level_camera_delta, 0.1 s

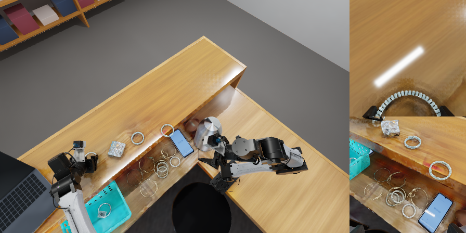R 115 706 208, -83 52 23, 27 1 96, 79. L -403 856 218, -2 75 66, 100 -1 4, 61. Camera 1092, 0 89 45, 100 0 0

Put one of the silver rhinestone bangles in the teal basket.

R500500500500500500501 L497463506503500502495
